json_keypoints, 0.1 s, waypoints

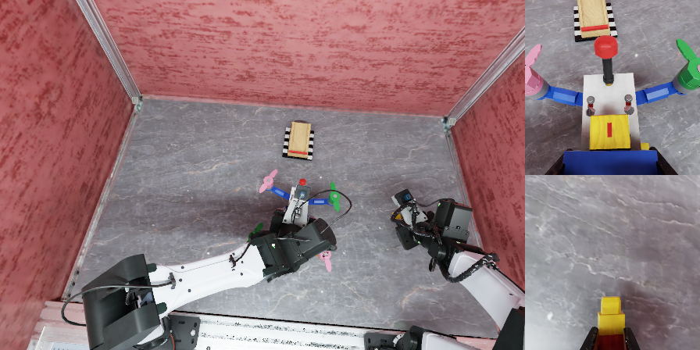R 325 -327 44, 59 10 -80, 46 -86 23, 19. L 285 -15 135, 76 -15 -64, -19 -98 0, 56. Camera 25 54 827, 47 3 -88, 8 -100 1
{"right": {"points": [254.1, -339.4, 140.1, 316.1, -310.5, 39.6, 333.9, -344.0, 48.4]}, "left": {"points": [194.1, 2.5, 211.5, 277.7, -52.5, 135.1, 292.3, 21.8, 135.1]}}

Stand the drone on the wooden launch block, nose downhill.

{"right": {"points": [281.2, -325.5, 159.6, 339.7, -288.7, 59.8, 361.8, -317.0, 69.2]}, "left": {"points": [242.8, -4.6, 224.5, 327.5, -53.0, 147.7, 339.7, 9.4, 148.2]}}
